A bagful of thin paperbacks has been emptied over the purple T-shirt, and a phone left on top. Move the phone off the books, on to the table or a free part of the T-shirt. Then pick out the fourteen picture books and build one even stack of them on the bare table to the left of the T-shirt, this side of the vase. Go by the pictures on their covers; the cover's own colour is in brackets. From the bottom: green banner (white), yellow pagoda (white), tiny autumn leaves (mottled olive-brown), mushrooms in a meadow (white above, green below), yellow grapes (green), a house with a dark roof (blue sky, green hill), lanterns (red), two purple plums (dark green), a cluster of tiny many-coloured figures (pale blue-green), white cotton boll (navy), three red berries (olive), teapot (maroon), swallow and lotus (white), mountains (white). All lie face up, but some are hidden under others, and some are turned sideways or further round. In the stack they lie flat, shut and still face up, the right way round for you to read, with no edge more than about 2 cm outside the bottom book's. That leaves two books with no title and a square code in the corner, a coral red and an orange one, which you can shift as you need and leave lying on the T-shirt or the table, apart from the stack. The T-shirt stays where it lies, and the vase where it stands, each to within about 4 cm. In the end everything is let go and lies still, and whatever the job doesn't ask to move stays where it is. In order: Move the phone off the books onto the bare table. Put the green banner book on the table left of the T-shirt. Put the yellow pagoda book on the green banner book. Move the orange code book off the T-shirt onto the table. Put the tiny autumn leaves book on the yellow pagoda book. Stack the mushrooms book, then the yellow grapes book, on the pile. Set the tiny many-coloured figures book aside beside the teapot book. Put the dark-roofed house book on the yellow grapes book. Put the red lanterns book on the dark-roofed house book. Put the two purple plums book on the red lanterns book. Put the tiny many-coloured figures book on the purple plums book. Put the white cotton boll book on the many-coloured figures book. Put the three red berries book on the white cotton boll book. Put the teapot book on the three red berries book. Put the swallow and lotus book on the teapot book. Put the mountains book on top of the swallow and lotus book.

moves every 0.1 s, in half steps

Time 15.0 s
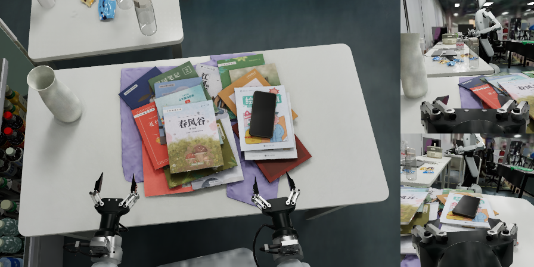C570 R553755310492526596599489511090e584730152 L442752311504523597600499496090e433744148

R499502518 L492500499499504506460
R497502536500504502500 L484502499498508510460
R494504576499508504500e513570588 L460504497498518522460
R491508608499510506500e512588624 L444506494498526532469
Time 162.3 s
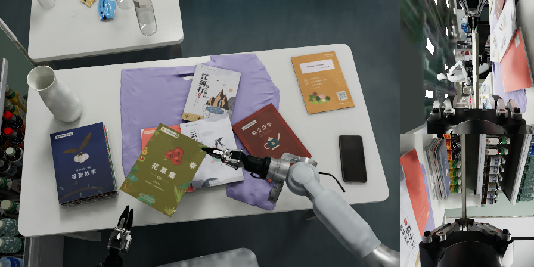C570 R502749327405500531500400500006e624729231 L454748284523500597501600499060e421718128

R500496500
hold
hold
hold
hold
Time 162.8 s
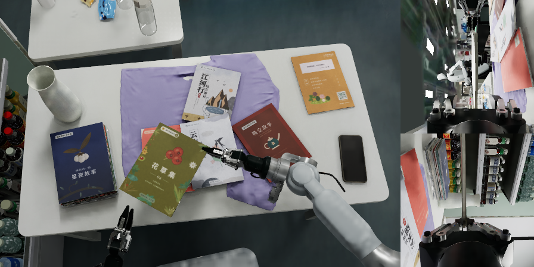C570 R502749327405500531500400500006e624729231 L454748284523500597501600499060e421719128

L506502511500500500470
L510504522500500500470
L518502536502500500479
L520504546502500500494
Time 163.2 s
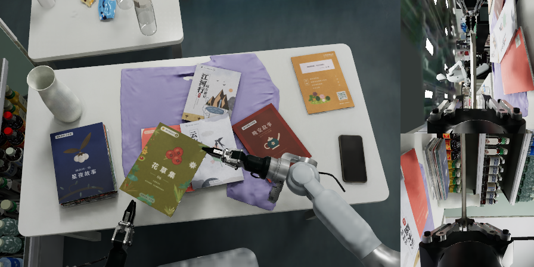C570 R502749327405500531500400500006e624729231 L456749290523501597500600499031e422724131

L518500538
L512500525
L506500511500500498470
L502500502500500498470
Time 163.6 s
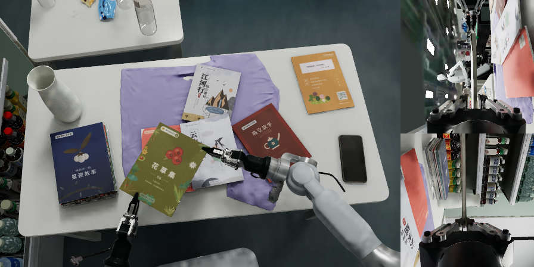C570 R502749327405500531500400500006e624729231 L458749294523500597501600500013e423729135

L500500500500500500481
L500500500500500500495
L500500500500500500495
L500500500500500500494
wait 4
R500502500500500500535
R500502500500500500535
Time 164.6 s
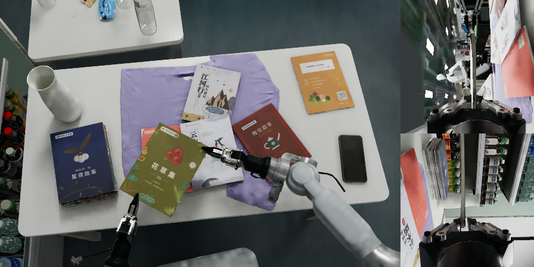C570 R502748327405500531500400500021e624729231 L458750294523500597501600500006e423729135

R500502500500500500527
R500502500500500500509
hold
hold
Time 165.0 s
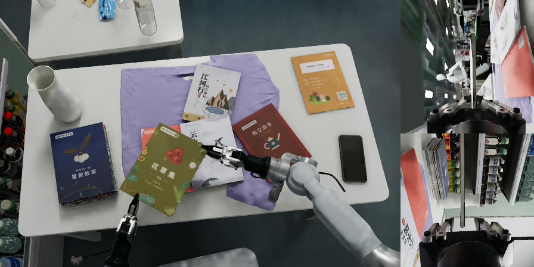C570 R502749327405500531500400500039e624729231 L458750294523500597501600500006e423729135

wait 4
R515500495
R528500491
R564500481498502498490 L486500499498494500494
R589498471498504498490e567418478 L471502501498488500494
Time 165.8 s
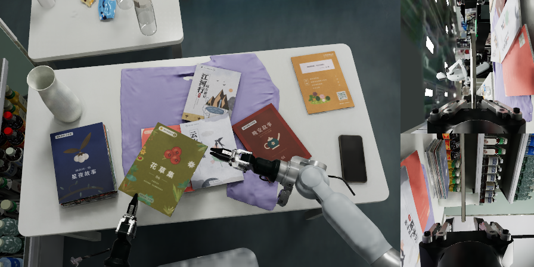C570 R512748324405500532500400500034e629723227 L457749294520500598501600500006e424729134

R591510482497522495493e570406462 L440504505496476499494
R575520491494540491500 L415508507494466499494
R562520483491542492500 L403506507494460499494
R559514486493542495500 L399506506494458499494
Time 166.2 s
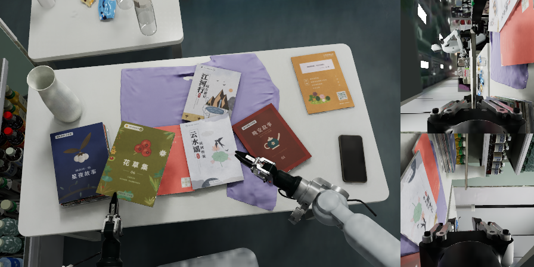C570 R529752324419506558496400505030e640707218 L439751295495505600502600496006e432731133

R565516491491542494500 L399504506494460499494
R567518490489542494500 L399502508494460499494
R579520492489542492500 L403500507496460501494
R587524491487542494500 L409500508496462501494
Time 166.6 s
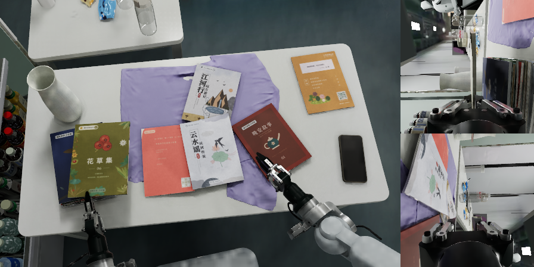C570 R546757324443515580493401514030e644696212 L419752296466509594504600492006e441737136

R601528494485536491500 L426502507496470499494
R611530494483530491500e516432491 L438500507498476500494
R617530495484516489500e516408513 L458502505498484500494
R615532494484504489500 L473502503500490500494
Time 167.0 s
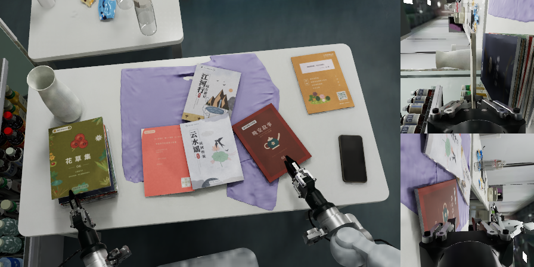C570 R569764323459528587491404527030e647683210 L409753298453511588506599491006e445742141

R614534500486490487500 L486502501e521510508
R616536499486484487500 L492500501e520506504
R603540504490490488500
R574542505496492491500
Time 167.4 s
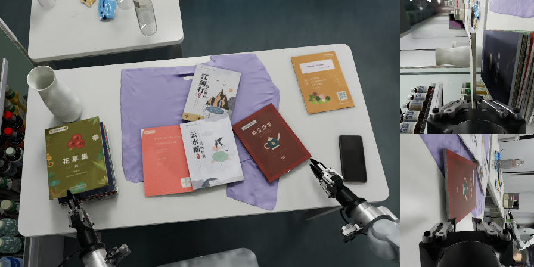C570 R589771322453538580482408534030e648675207 L407753298452511587506599491006e448743141

R538534503497492493500
R524528502497496495500
R506510503
R502502502
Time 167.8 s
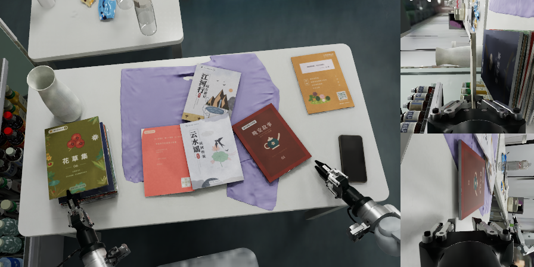C570 R593776322452541578478409535030e648675211 L407753298452511587506599491006e448743141

hold
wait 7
Re498518477
Re496536455
Re492546446
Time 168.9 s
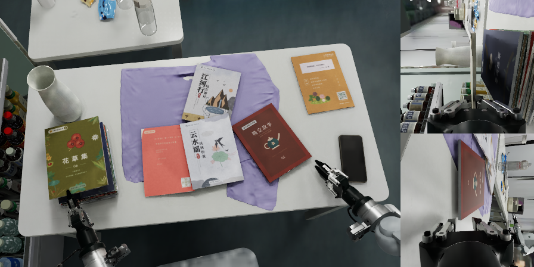C570 R593776322452541577478409535030e648678207 L407753298452511587506599491006e448743141

Re488550445
Re484558440
R496502501e479566437
R496502501e475572436
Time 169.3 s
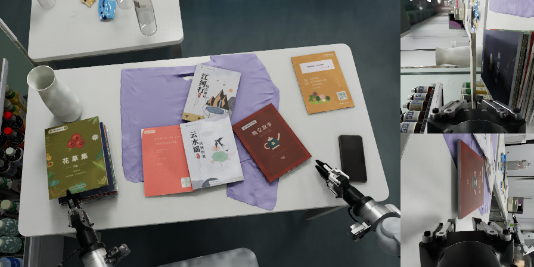C570 R594775322452541578478409535030e645687197 L407753298452511587506599491006e448743141

R496502501e471574438
R498502502e466578441
Re461580444
Re457580447
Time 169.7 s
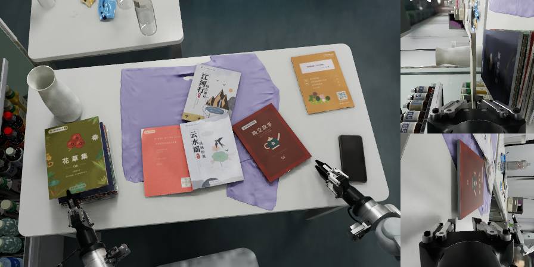C570 R593775322452540578479409534030e640697188 L407753298452511587506599491006e448743141

Re452580451
Re449580454
Re446580460
Re442580463
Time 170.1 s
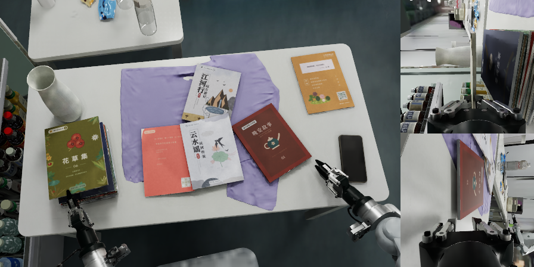C570 R593775323452540578479409534030e634708182 L407753298452511587506599491006e448743141

R498504500e445574470
hold
R498504498
R499506496
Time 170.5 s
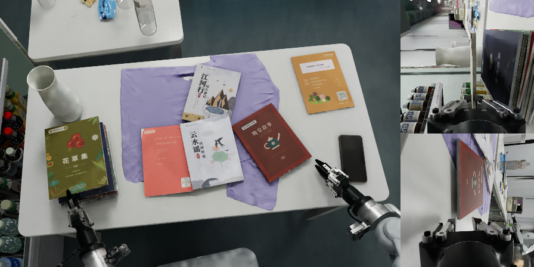C570 R593775323452540578479408534030e629714179 L407753298452511587506599491006e448743141

R498504498
hold
hold
hold
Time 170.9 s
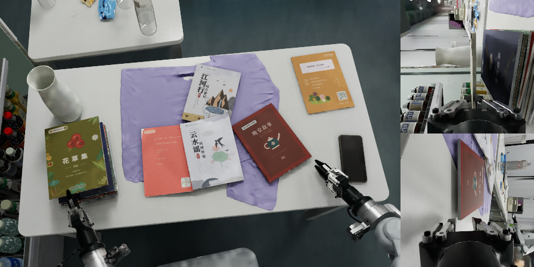C570 R593775323452541578478409534030e628716179 L407753298452511587506599491006e448743141

hold
hold
hold
R495510507504500503500 L502518498
R491520515508500503500 L503536494
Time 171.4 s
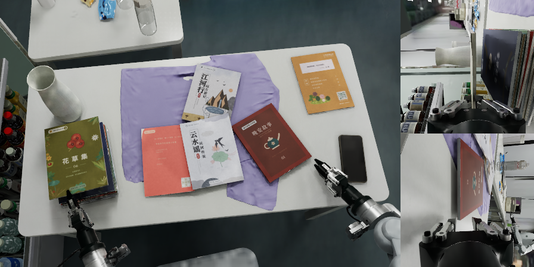C570 R593776324451538578479408532030e627717180 L407754298451510587505600492006e448743141

R489528514507498505500 L503548492
R491526515507498507500e509506528 L503548492
R496518509e516492521 L505532497
R494510511 L504518499489498492521
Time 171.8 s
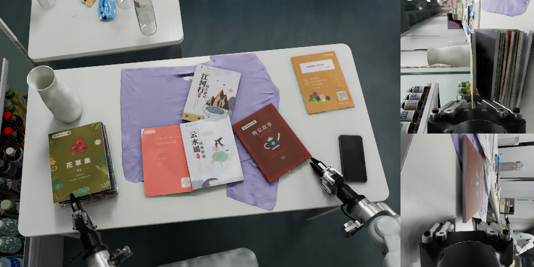C570 R591780326449534579482406529030e628719184 L407762297451513586506599489008e449743141

R489502518 L502510502480498488521
R486500520 L501498504482500489516e477502506
R489500518 L501494504485502491500
R491500515e511494516 L500496502487500492500
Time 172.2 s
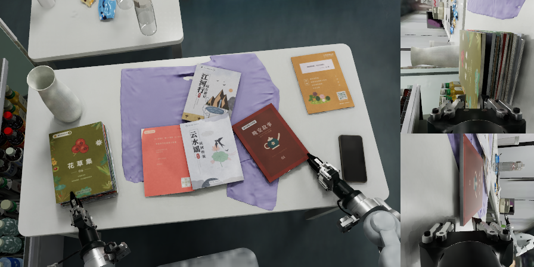C570 R589780330449534579482406528030e628721187 L407763297453528584514596476026e446743143

R492500513e511492516 L498496502487500494500
R492502513 L500496502487500494500e503510515
R492502513 L498496502489498494500e511514518
R494500511 L500498502491498492500
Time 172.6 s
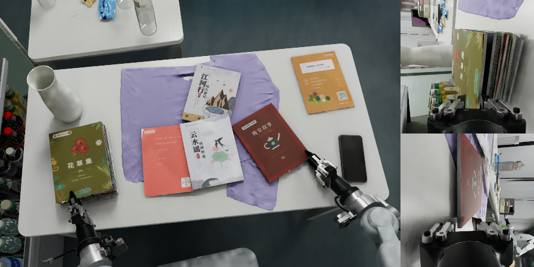C570 R587780332449534579482406528030e629721189 L407764297454538580519592466026e445745145

R497502506500500500470
R500502502500500500470 L500496502
R500500500500500500482
R500500500500500498486
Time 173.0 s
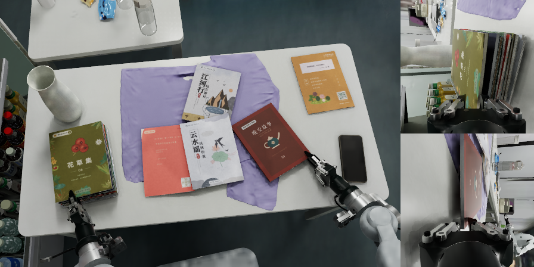C570 R587780333449533579482406528014e629721190 L407763298455539580519592466026e445746146

R500500500500500498486
R500502500500500500486
R498502498
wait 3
R506500499
R513498498502500500490
R521482498511500506490
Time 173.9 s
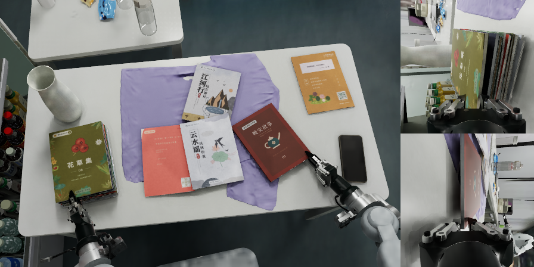C570 R588779333449531580483405526013e629721189 L407763298455540580520592466026e445746146

R527468499518500511490
R520454500523502516489
R512442500529502518491e494506497 Le514502499
R476424508518504511493e502492488 L500500490e516496491
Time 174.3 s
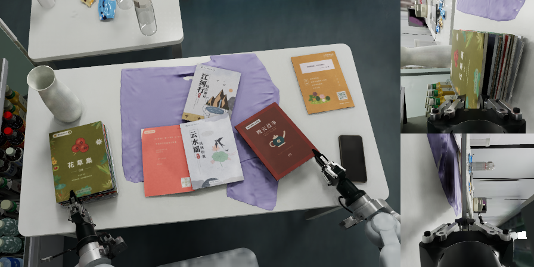C570 R590770332448513584493401510007e627722188 L407763297455540580520592466026e446745146

R447408515506506503493 L499498482
R401414519508506503493 L503492462
R382444523509508506493 L508484447
R368468521507506507493 L530458479504508501534
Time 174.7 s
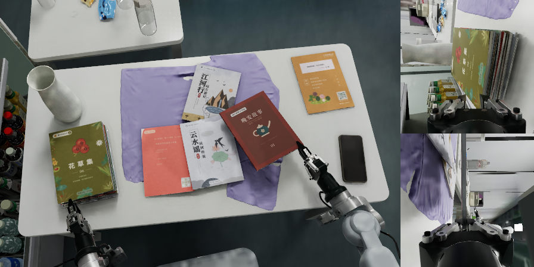C570 R575760336453511587494401509007e625724185 L408761291454539580520592466026e447742140

R371462525509508506493 L551438519508516501534
R373462526509508506493 L572448554514522503524
R372464523507508505493 L582468572516526503507
R373464526507508505493 L590490577516528503500
